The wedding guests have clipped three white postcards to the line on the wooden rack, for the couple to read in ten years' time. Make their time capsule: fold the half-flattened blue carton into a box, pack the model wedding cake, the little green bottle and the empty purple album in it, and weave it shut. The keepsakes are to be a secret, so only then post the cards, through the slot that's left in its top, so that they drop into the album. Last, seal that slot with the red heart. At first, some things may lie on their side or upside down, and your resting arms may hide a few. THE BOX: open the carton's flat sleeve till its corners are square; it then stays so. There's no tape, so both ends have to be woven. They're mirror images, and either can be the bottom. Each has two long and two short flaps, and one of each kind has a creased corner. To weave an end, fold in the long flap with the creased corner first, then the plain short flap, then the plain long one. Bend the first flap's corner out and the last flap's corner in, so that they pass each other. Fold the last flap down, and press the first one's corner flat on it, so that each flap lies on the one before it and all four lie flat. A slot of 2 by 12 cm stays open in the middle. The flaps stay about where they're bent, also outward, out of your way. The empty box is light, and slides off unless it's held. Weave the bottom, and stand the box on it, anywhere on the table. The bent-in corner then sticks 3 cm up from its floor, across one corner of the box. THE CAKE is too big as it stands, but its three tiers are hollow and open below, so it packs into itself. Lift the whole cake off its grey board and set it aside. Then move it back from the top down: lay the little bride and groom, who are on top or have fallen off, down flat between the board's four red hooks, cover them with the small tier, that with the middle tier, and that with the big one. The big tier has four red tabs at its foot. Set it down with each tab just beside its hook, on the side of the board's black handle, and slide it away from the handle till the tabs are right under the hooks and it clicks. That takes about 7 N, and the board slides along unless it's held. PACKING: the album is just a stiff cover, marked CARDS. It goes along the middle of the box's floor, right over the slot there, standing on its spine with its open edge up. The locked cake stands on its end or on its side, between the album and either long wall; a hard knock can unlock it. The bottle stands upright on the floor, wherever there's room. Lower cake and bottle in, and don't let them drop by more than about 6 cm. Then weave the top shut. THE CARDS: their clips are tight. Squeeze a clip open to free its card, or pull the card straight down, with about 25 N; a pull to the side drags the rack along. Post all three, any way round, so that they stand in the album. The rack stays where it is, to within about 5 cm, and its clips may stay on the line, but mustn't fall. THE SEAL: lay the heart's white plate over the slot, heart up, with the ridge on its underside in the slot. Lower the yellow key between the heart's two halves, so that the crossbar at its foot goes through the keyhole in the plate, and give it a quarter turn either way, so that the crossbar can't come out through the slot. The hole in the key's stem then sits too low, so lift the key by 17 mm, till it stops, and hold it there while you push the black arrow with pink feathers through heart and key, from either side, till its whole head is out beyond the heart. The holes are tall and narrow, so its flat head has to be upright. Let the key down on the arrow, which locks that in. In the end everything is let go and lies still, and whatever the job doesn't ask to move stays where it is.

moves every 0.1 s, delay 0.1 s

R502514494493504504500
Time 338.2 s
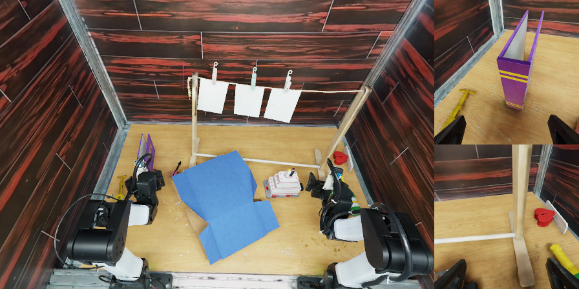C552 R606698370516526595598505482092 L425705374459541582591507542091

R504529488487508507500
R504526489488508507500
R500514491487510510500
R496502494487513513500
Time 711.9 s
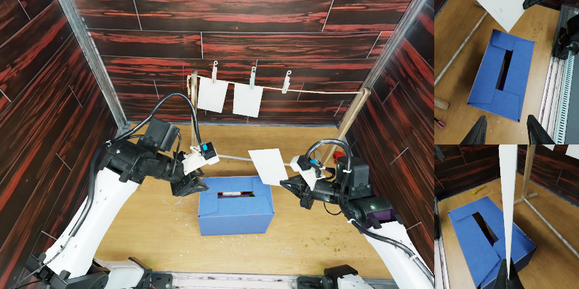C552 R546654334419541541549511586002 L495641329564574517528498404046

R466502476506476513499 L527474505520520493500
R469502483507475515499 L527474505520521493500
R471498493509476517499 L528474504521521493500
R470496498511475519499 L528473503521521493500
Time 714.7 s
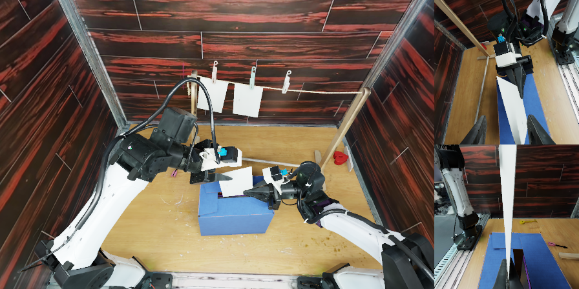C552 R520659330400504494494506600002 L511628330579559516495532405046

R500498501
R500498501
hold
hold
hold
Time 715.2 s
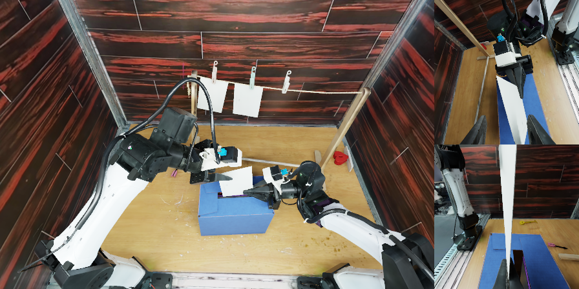C552 R520659330400504494494505600002 L511628330580559516495532405046

hold
L503500500493496499500
L506501500487492497500
L509501501482489495500
L511501502480487494500
L512501503479486494500
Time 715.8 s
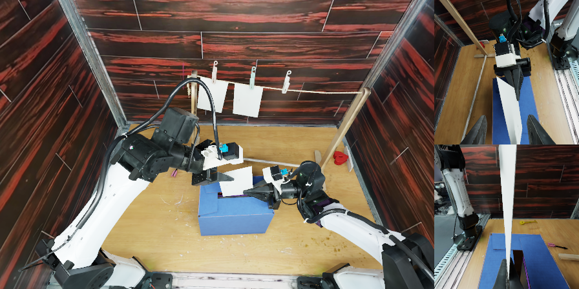C552 R520659330400504494494505600002 L512628329580558514503520402046

L513503504478486494500
L516506505483488495500
L516508506487491497500
L516509506492493498500
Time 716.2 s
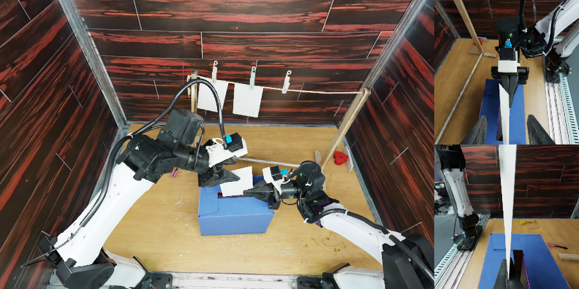C552 R520659330400504494494505600002 L516629329581558512513502401046

L512506508496494499500
L509506509498495499500
L509505509500496500500
L509507509500496500500
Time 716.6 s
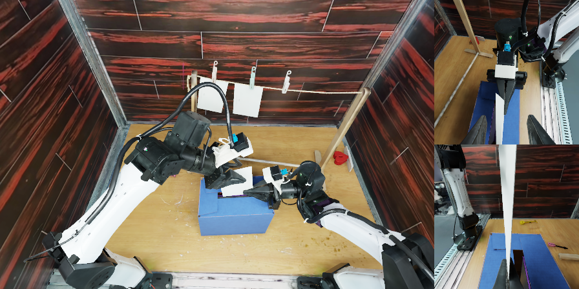C552 R520659330400504494494505600002 L519631329581557511515498401046

L510508509500497500500
L508508509500497500500
L506506509501497500500
L505504507501497501500
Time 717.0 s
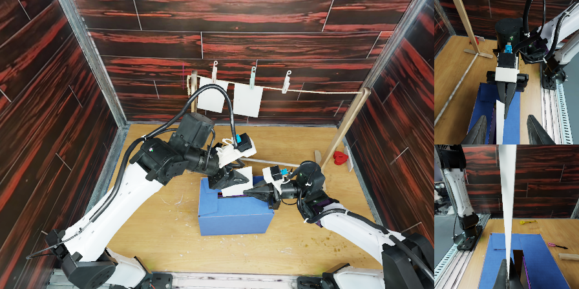C552 R520659330400504494494505600002 L521632329582557511515497401046

L504503506501497501500
L504503506501497501500
L503502507501497500460
L502501507501497500460
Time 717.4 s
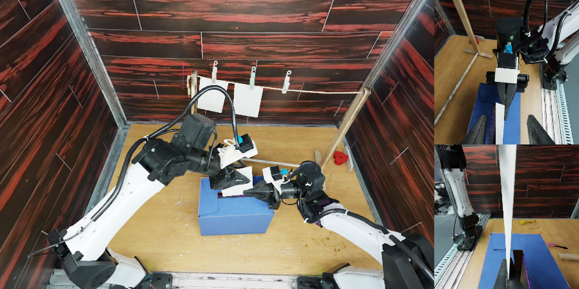C552 R520659330400504494494505600002 L522633329581557511515498401026

L502502507501497500474
R500500502 L503502503
L503502501
L503502500
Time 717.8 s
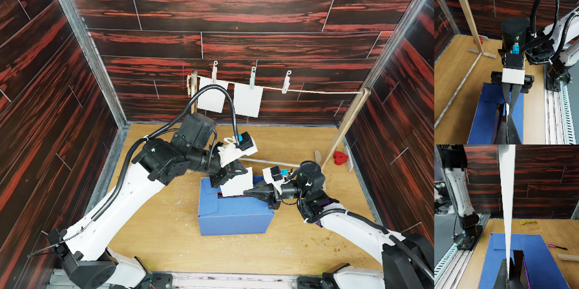C552 R520659330400504493493504600002 L522633331581557514519498402001

L502502500
L502502500
L502502500
L502501500
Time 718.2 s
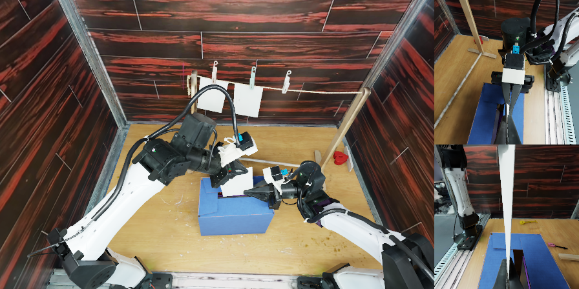C552 R521659330400504493494504600002 L522633331581557515519498402001

L502501499
L502501499
L501501499
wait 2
R499499500500500500525
R499499500500500500525
R499499500501500500517
L497497502
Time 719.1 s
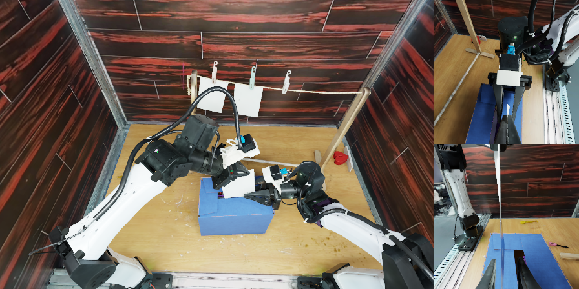C552 R520659330400504494494507600025 L523634330581558513517497402001

L496496502
L497496502
L498496501
L498496501
L498496501
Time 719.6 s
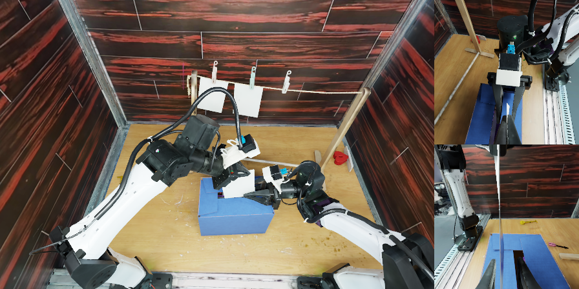C552 R520658330400504494494506600025 L523634330581558513517498402001

L498496501
L498496500
R510502495499497500500 L498496500
R520503491497494500500 L499497499
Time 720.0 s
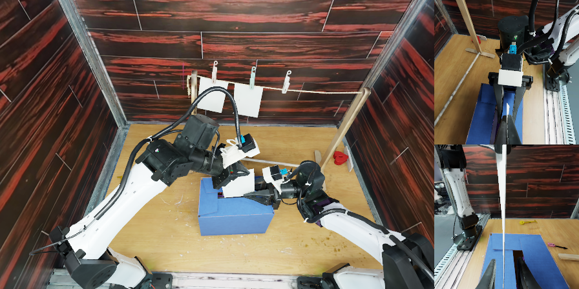C552 R520659330400504493494505600025 L523634331581557513517498402001

R532501495498495501500
R540500500499498501500 L499500499
R530503498
R521499506500501502500 L497503498499501503499
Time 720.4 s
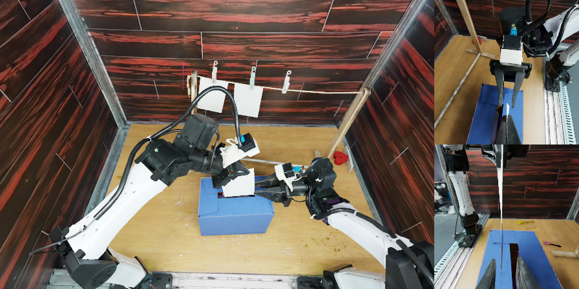C552 R531656333400502496496503600025 L523633331581557513518498402001

R515494516502504504500 L496506498499502505499
R515488527504508505500 L495509498498502507499
R513490526503508504500 L496513500498502507499
R510492530502510505509 L497519502496502510499
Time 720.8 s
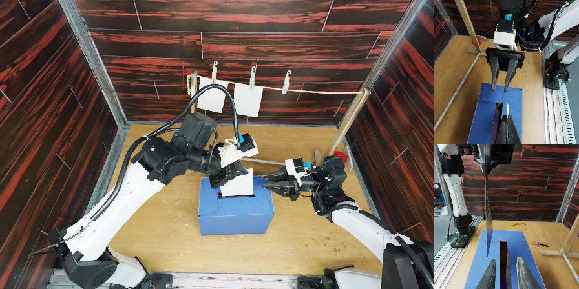C552 R536653338400499501501499600025 L521632330580559512516500401001

R508493537502512506509 L496523504496503513499
R509496547501516507505 L495523506496503515499
R507497537500513506500 L495521505497502512499
R507494537501514506516 L495523505496502514499
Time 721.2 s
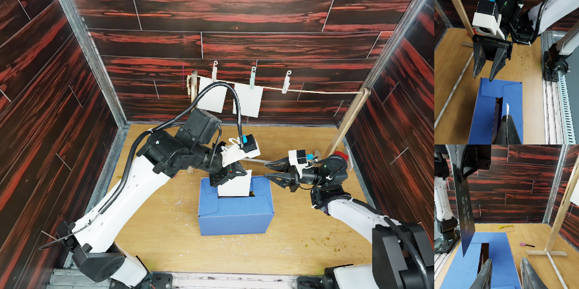C552 R538653349401495512512498599034 L521635331575566509512500401001

R507493541501514507516 L495524505495503516499
R508495550500517507508 L496525508495504519499
R507499542498515506500 L496526505495503517499
R507498541498515507510 L500525507496502514499
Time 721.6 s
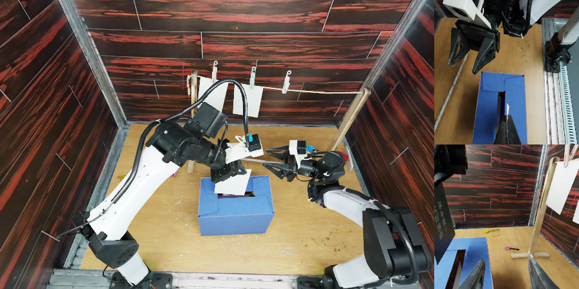C552 R539651360403490523524497597050 L521637333567574506509500400001

R507496544500515507510 L506521509498502510499
R507497552500517508506 L514517515501502507499
R507500541499514506500 L513517513501502506499
R507499541499515507500 L510518507499502506499
